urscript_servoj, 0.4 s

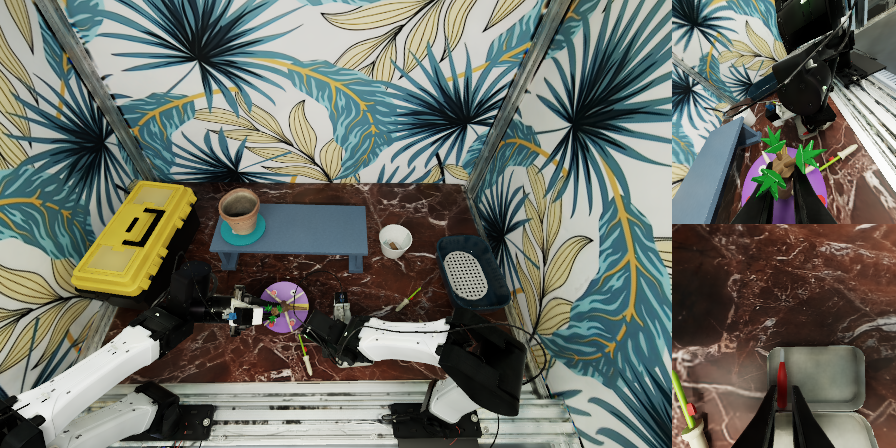R joints 61 87 40 -29 21 56, 185 -90 25, 42 4 -91, 6 -100 -1, 17. L joints -26 58 29 -3 53 58, 190 63 189, 11 -94 -31, -87 6 -50, 15. Camera -115 -56 882, 62 -2 -78, -1 -100 2
servoj([1.0697, 1.5142, 0.7032, -0.4998, 0.3723, 0.9725]) # right
rq_move(209) # right
servoj([-0.4549, 1.0056, 0.5148, -0.0457, 0.9177, 1.0036]) # left
rq_move(212) # left

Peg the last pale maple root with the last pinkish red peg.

servoj([1.0667, 1.5352, 0.7042, -0.4983, 0.3631, 0.9693]) # right
rq_move(210) # right
rq_move(255) # left
